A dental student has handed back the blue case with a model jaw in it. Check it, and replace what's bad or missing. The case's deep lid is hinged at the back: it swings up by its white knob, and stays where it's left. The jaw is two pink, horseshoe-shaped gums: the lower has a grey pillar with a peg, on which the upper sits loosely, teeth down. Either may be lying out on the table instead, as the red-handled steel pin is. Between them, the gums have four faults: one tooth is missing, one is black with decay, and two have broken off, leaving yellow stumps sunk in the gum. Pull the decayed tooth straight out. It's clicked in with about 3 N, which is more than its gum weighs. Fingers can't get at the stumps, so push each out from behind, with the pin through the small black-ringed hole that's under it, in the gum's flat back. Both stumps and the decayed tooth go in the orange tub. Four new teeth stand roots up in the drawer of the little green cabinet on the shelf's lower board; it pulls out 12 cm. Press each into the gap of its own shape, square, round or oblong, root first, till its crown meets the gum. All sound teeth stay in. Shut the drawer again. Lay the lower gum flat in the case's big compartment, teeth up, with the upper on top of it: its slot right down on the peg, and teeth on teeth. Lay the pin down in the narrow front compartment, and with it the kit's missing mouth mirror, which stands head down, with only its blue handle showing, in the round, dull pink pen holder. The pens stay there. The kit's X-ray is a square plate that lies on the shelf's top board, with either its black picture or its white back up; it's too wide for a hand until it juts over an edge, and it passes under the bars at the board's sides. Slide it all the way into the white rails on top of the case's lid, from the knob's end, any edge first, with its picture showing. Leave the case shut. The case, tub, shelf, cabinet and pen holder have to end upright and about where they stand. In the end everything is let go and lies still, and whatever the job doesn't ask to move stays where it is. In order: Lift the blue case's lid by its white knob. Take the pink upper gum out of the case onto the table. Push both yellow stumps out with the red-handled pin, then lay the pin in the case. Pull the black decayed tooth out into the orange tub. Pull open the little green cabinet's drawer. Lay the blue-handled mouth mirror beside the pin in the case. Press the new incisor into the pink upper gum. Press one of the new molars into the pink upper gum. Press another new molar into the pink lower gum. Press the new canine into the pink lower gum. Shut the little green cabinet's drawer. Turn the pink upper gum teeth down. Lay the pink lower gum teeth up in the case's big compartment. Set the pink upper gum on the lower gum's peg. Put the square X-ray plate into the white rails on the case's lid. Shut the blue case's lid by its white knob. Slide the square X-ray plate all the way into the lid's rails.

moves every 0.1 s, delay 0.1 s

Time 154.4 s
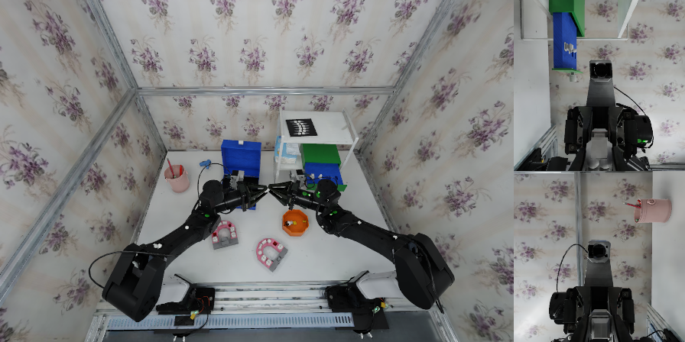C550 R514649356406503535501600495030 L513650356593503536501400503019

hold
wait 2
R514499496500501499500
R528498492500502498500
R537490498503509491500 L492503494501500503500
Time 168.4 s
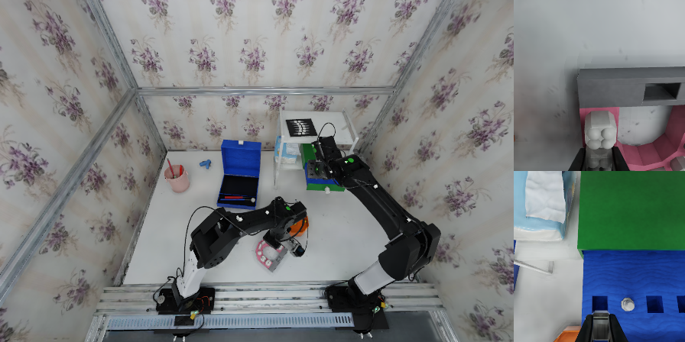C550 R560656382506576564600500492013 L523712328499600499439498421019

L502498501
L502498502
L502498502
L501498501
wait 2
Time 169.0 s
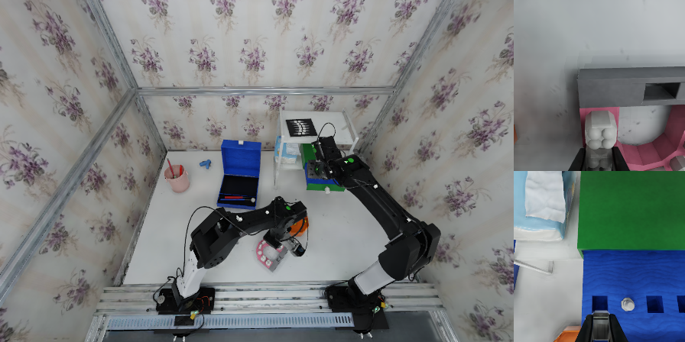C550 R560656382506576564600499492013 L523712329500600499439499421019

L500501501
L500502501
L500504501
L500505501
L499505500501500499514
L499505500500500500513
L497505499500500500508
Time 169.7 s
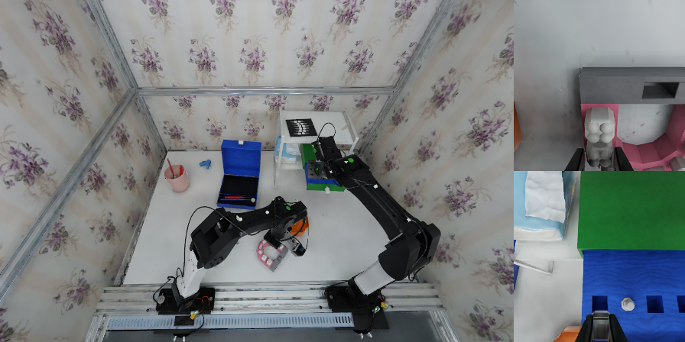C550 R560656382506576564600499492013 L524712329501600500439501421031

L496504498
L496504498
L496503498
L498485499
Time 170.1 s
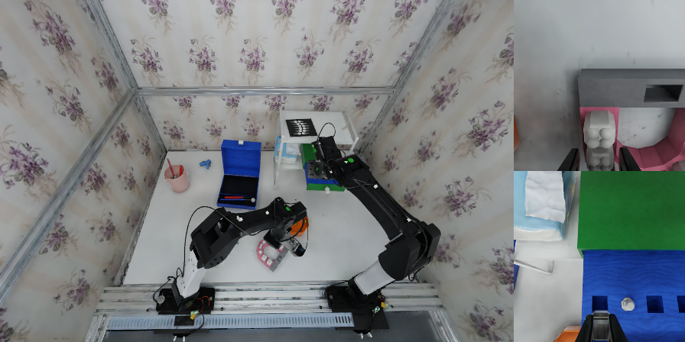C550 R560656382506576564600499492013 L524713329501600500439500421031

L498469499
L497455501500491496500
L496446503500483491500
R488490494503501513500 L492446503498471485500
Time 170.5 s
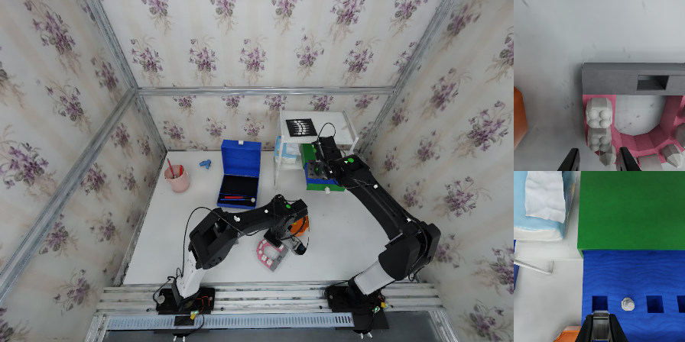C550 R560657382505576564600500492013 L523702329505600502445504417031

R476480488506501527500 L490451506495461480500
R466472481508501538500 L489458507492455477500
R459464479510500545500 L491464506490453475500
R455465480508498548500 L496466507489453472500
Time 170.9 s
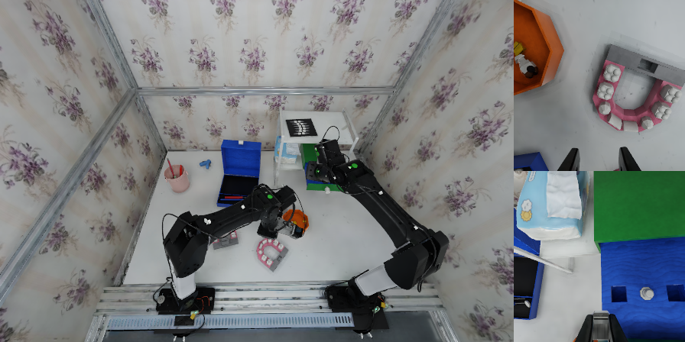C550 R552651376484570569595531491013 L517689331524597504486508401031

R453470482506496549500 L499464509488454470500
R451476483503493548500 L501463511487455468500
R450477482502491548500 L502462512486456466500
R449477481500488548500 L502462513484458465500
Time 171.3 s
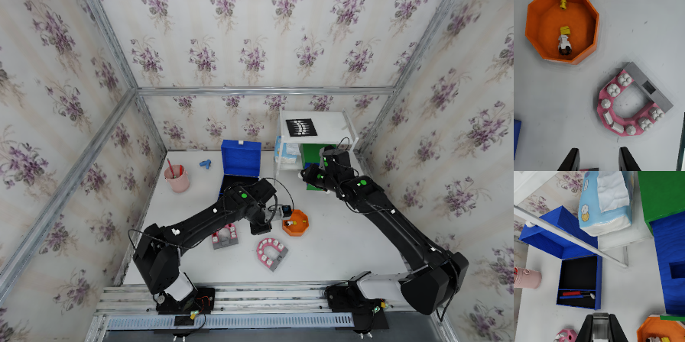C550 R542649371458558570577564492013 L514681333544589510527498404031

R450476480500486547500 L502461514483460464500
R450477479499483546500 L502460516482462462500
R450478477498480545500 L501460516481464461500
R451481476498478542500 L500460516480467459500
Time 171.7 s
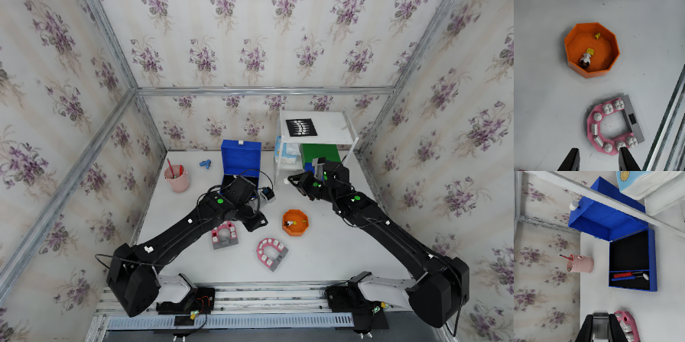C550 R528651364428537559541591494013 L510671337566572521561465429031

R453481475498476540500 L500458517480470458500
R457485476498476535500 L499458518479473457505
R462490478498477530500 L498456518479476455505
R474485483501483522500 L496456519478480454500
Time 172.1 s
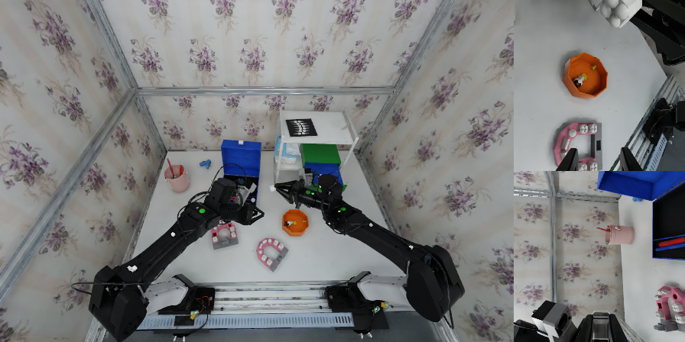C550 R517655358411516542514599490013 L506664342581551531559429462035

R485479488504488515500 L494456518478483453500
R494476493506493510500 L493456518479488454500
R497481495505495506500 L491456515480492455500
R498489496503496504500 L494458514483497460500
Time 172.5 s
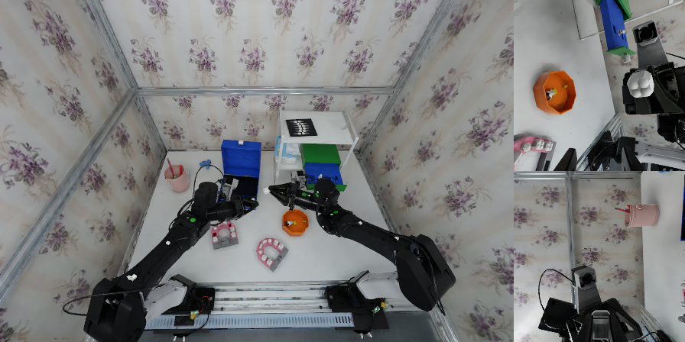C550 R515651356408507538505600493013 L502660347588529537534406491036

R498492497502497502500 L496461512486500464500
R499495498502498501500 L511467513493502473500
R499497500 L523474513497502482500
R500498501 L521477509502502489500
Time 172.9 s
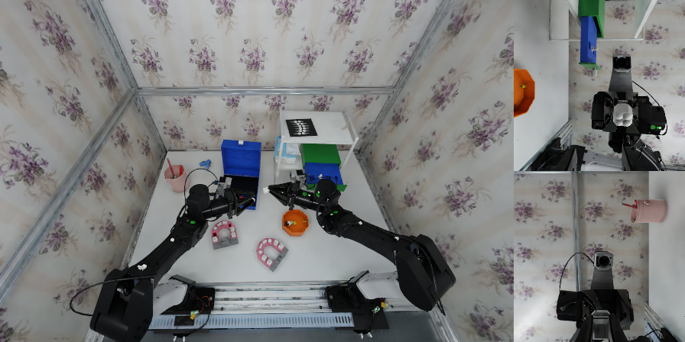C550 R514649355406505535503600494013 L503656352592510537508401509036

R500498501 L513477507505501492500
R500498501 L503475508508498494500
R499498501 L500476508508498495500
R500499501 L500480507507498496500
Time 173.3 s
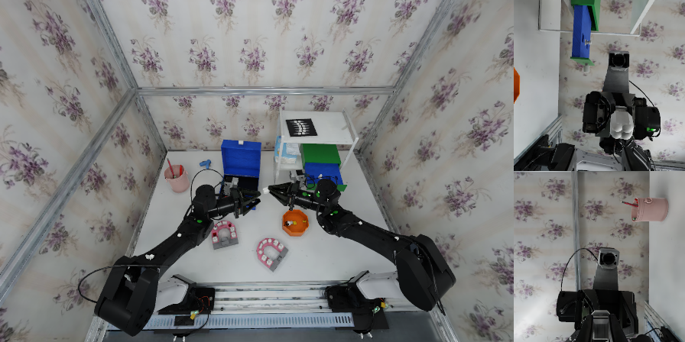C550 R514649355406505535503600494013 L507654351594507534504401510036

R500498502 L500481507507499497500
R500499502 L500484506506499498500
L500491504504499499500
L499498502
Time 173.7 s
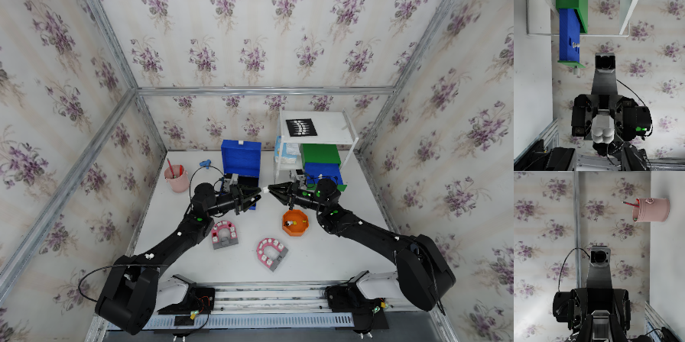C550 R514648355406504535503600495013 L507650352594503535501400504036

hold
L499502501
L499502501
L500502500
L500502500
L500502499
L500502500
L500502499
L500502499
L500502500
L505502501
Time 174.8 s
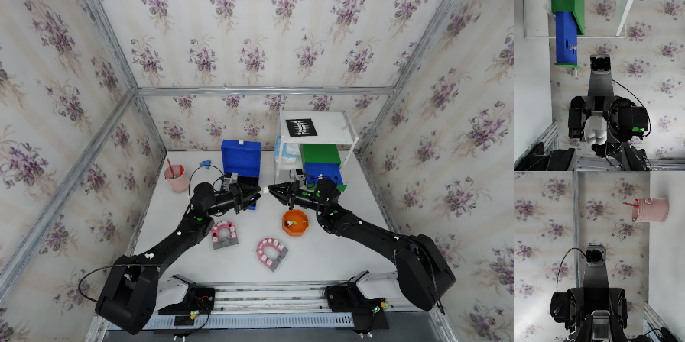C550 R514649355406505535504600495013 L507650353593503536501400504036

L509502502500500499500
L512502503
L512498503
L510494502502500498500
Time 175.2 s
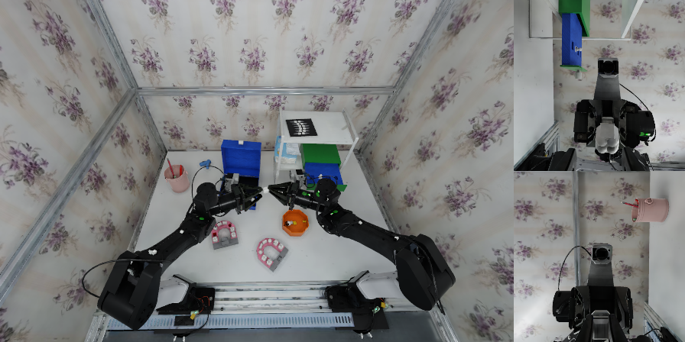C550 R514649355406505535504600495013 L509653354593505536503400506036

L509491503503500497500
L510490503503500497500
L510491503502501497500
L509491500502501498500
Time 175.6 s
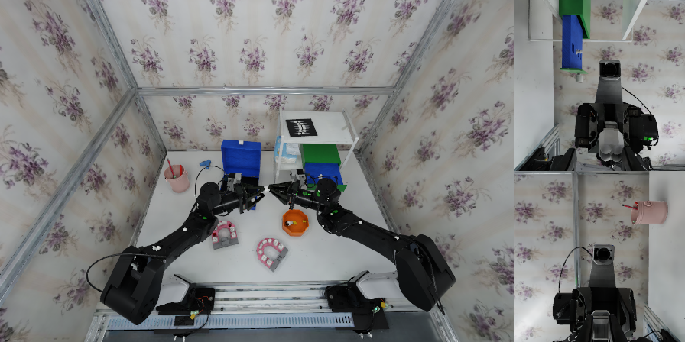C550 R515649356407505537504600495013 L511653356593504538502400505036

R498500497 L507491499502501498500
R498499497 L505492498
R499499498 L503493499
L503493499
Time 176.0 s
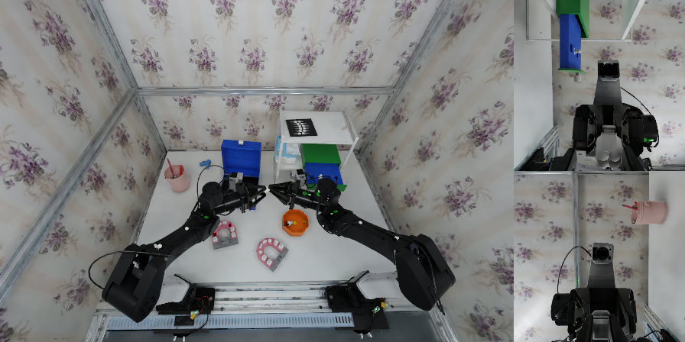C550 R514649356407505535504600495013 L512652355593504537502400505036

L503493499
L502493499
L501495499
L501497500500501499495
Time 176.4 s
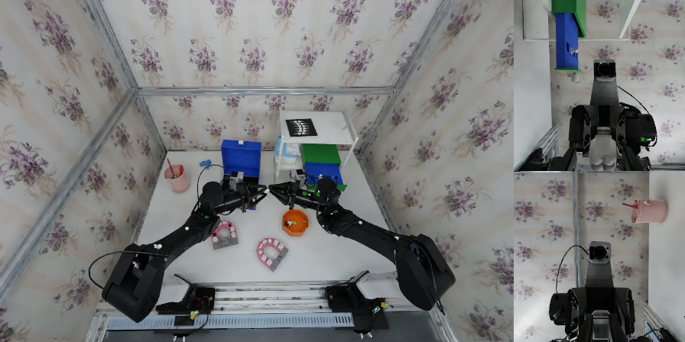C550 R514649356407505535504600495013 L512651355593502537501400504036

L500499500500501499495
L500500500500500499491
L500501500499500500491
L500502500499500500491
